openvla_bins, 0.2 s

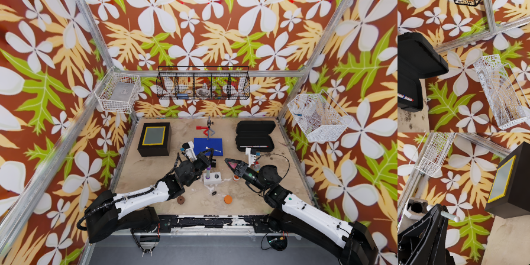R 134 133 715, -79 -48 38, 24 32 92, 26. L 61 85 721, 62 -61 49, 26 -43 -86, 4. Camera 896, -1 -63 -78

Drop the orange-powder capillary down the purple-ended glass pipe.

130 145 135 169 155 101 91 123 130 123 156 104 169 1
